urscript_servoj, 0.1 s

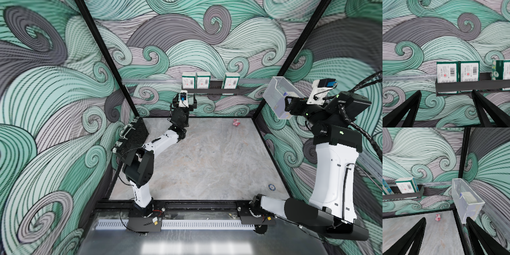R joints -24 76 99 -33 -17 -3, 372 -422 496, 98 -12 -15, -13 -99 -1, 75. L joints -29 109 84 47 -23 11, 522 88 415, 93 -8 35, -8 -100 -1, 93. Camera -58 60 802, 65 0 -76, 0 -100 0
servoj([-0.4153, 1.3336, 1.7342, -0.5791, -0.2922, -0.0461]) # right
rq_move(50) # right
servoj([-0.4985, 1.8945, 1.4595, 0.8240, -0.4003, 0.1843]) # left
rq_move(3) # left

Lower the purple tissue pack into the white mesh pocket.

servoj([-0.4122, 1.3614, 1.7351, -0.5784, -0.2358, -0.0486]) # right
rq_move(52) # right
servoj([-0.4969, 1.8980, 1.4582, 0.8168, -0.3948, 0.1812]) # left
rq_move(0) # left
